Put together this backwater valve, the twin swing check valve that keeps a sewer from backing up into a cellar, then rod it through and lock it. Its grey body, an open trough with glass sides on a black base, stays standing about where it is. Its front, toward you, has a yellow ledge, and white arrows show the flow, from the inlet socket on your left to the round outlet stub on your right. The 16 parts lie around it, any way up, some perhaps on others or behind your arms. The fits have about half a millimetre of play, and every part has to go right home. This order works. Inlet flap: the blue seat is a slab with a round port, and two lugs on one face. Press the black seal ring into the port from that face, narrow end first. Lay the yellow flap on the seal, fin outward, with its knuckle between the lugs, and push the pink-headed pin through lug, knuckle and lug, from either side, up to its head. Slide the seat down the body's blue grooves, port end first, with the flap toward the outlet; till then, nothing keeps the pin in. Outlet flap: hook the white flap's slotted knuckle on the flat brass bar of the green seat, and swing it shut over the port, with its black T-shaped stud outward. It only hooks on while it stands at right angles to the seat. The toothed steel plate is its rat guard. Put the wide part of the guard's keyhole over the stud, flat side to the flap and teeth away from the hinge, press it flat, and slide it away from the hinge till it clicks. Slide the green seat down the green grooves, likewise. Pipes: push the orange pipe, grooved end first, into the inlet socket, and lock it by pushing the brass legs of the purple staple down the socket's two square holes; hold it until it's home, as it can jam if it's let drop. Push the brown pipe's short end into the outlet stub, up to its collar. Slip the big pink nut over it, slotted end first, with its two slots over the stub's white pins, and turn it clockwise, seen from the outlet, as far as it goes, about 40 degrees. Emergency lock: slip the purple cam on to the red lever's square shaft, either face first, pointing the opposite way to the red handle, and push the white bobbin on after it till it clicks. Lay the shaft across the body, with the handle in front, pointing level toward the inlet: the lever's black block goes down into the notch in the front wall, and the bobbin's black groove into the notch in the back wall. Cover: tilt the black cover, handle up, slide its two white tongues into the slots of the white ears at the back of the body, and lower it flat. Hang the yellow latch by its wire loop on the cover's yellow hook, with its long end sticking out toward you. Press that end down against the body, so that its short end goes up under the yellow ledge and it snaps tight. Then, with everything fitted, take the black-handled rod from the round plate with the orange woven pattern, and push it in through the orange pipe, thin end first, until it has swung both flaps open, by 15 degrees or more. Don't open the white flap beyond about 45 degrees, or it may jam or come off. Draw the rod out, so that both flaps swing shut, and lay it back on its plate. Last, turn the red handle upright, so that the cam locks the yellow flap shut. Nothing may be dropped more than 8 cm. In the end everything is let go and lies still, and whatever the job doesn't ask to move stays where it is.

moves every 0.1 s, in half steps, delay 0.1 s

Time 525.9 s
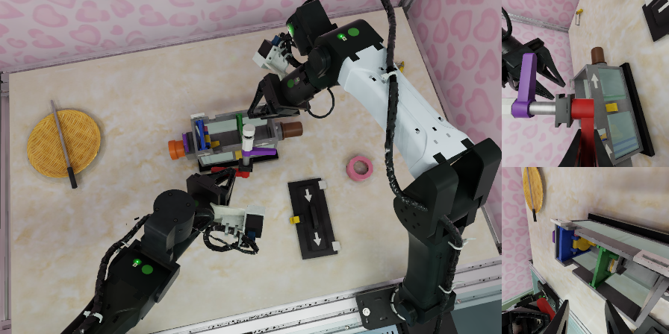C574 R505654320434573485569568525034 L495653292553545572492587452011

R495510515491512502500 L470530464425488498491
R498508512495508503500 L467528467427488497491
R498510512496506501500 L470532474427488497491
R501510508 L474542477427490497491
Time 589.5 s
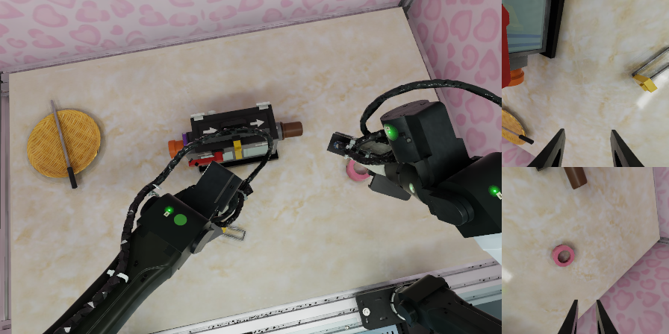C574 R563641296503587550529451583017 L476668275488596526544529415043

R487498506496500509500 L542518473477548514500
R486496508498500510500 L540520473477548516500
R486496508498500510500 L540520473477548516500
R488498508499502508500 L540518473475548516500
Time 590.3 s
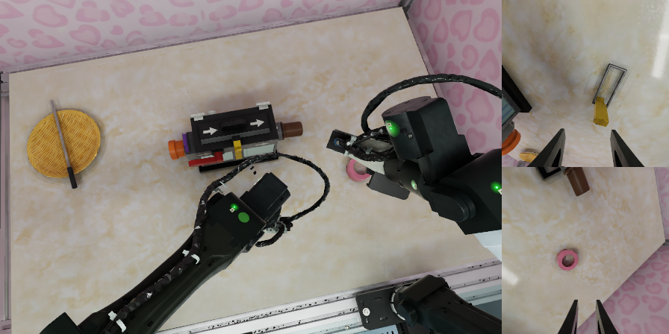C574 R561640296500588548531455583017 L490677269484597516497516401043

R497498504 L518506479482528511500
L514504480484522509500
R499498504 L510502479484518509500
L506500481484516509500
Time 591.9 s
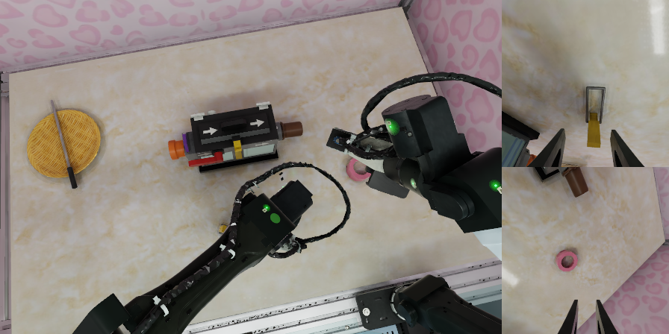C574 R561640297499588548532454583017 L496681266479597510471504404043

L495500493
L497502495
hold
hold
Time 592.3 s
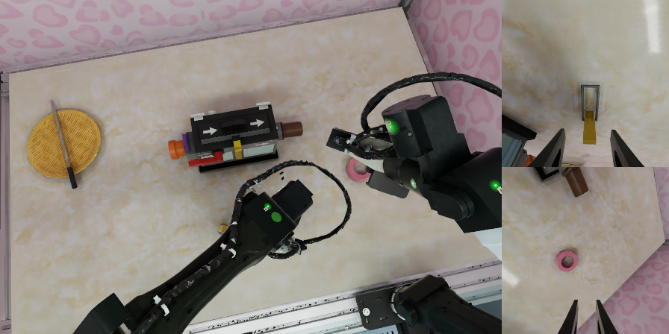C574 R561640297499588548532454583017 L496680265478597508471501404043

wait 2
L495514503
L491528504
L487540504
L486548501
L489538504
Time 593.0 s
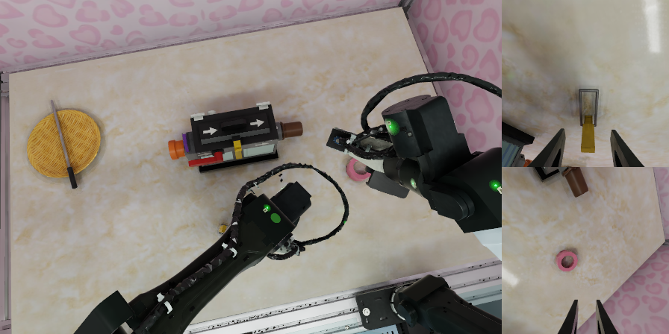C574 R561640297499588548532454583017 L495683264478597508470500405043

L492532509
L492528511
L490528508
L489528506
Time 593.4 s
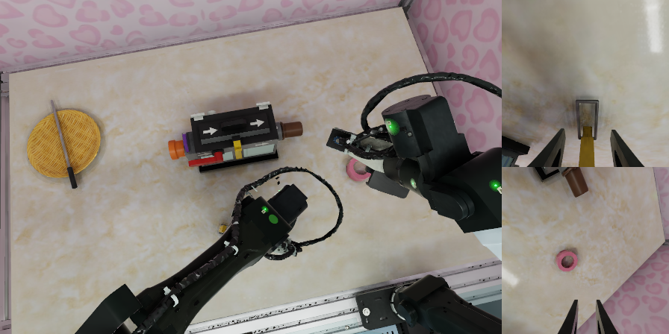C574 R561640297499588548532454583017 L495687264478597508469501405043

L489528504
L489522504
L489522504
L489522506
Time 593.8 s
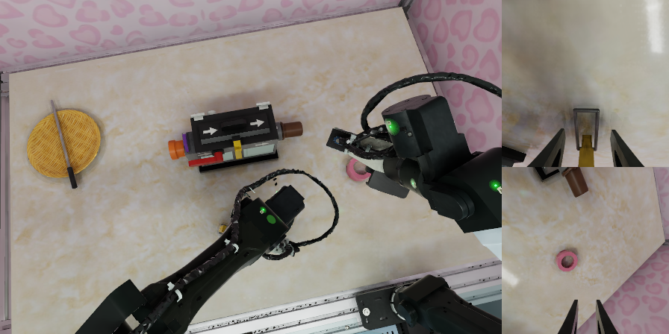C574 R561640297499588548532454583017 L494690265478597508469501405043

L489520504
L489516502
L491510502
L491508502
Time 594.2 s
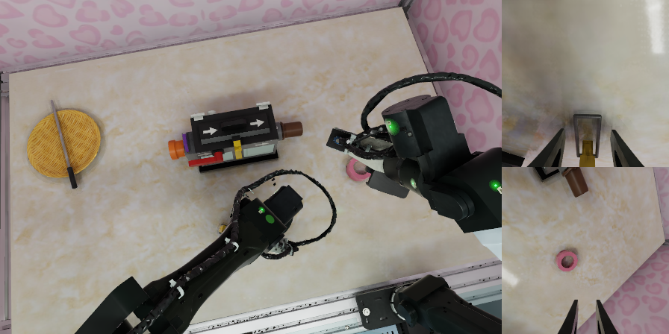C574 R561640297499588548532454583017 L494692265479597508469501405043

L491508502
L491508502
L492508501
L494504501
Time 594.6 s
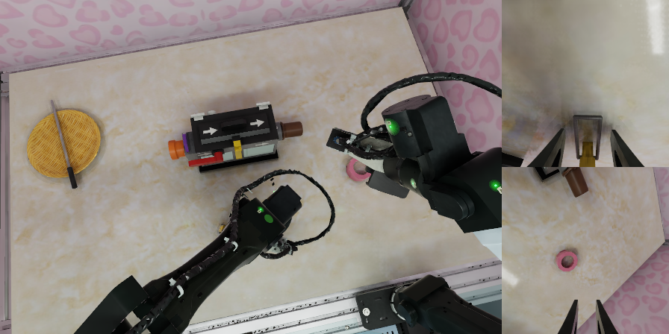C574 R561640297499588548532454583017 L493692265479597508470501405043

hold
hold
hold
L500502500500502500470
L500500500500502500470
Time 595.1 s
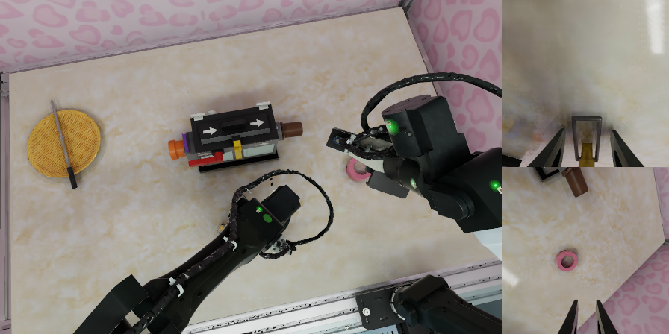C574 R561640297499588548532454583017 L493693265478597508470501405036

L500500502500500500484
L502502502500500500491
L502500502500500498491
L502500502500500498491
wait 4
L498480500
L498462500
L501448508506492491490
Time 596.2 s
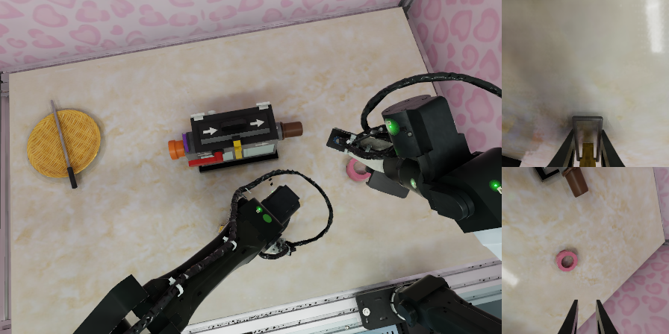C574 R561640297499588548532454583017 L493693265478597507469500405022

L504436513513484484490
L510432522521474473490
L513438527526468468490
L515452529527464464490
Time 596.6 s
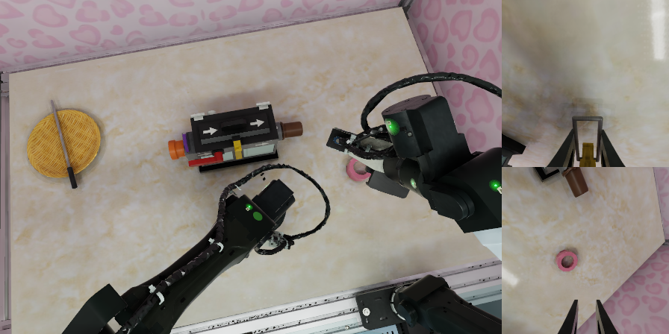C574 R561640297499588548532454583017 L492687267484598511476507403022

L518462536527462462490
L521466539528462460490
L527462542530462459490
L528460544532460457490
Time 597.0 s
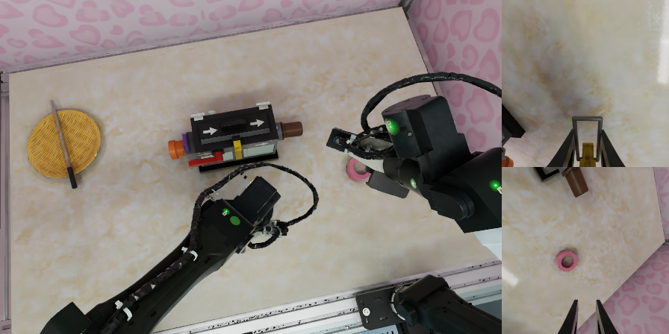C574 R561640297499588548532454583017 L491685271495598519495519402022

L530458544535460456490
L530456548535460456490
L531454551535460454490
L533450553535460454490
